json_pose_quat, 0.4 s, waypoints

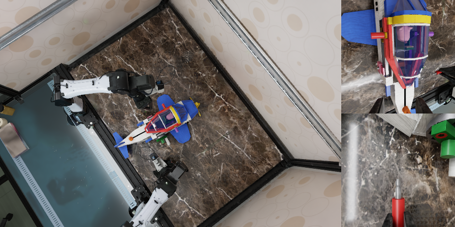R 191 -176 79, 7 51 -86, 100 -2 7, 12. L 303 74 241, 11 -44 -89, -16 -89 42, 34. Camera 262 -157 1346, 9 12 -99, 81 -59 0
{"right": {"position": [0.191, -0.176, 0.079], "rotation": [0.159, -0.681, -0.682, -0.213], "gripper": 0.012}, "left": {"position": [0.303, 0.074, 0.241], "rotation": [0.220, 0.971, -0.065, 0.069], "gripper": 0.034}}

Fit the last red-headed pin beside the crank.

{"right": {"position": [0.231, -0.141, 0.082], "rotation": [0.122, -0.715, -0.644, -0.242], "gripper": 0.000}}
